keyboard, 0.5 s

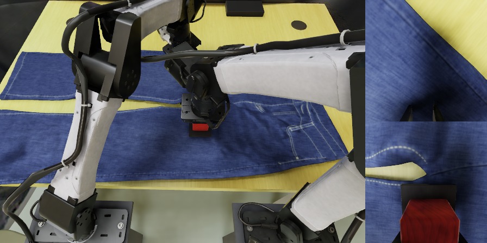R 47 506 318, 1 96 27, 100 -1 -3, 43. L 4 524 545, 9 97 23, 77 -21 61, 21. Camera 558, 0 86 52, 100 0 0

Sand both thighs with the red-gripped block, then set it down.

R> d9 f8 s64 k5 q1 l2 x43 L> x1
